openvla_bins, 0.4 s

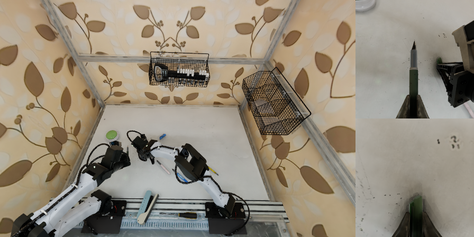R -193 224 963, -20 26 95, 91 -32 28, 17. L -292 227 845, 10 0 99, 94 -33 -10, 10. Camera 902, 1 -63 -77

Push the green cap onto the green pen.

128 106 106 106 106 144 0 146 125 126 136 126 118 0
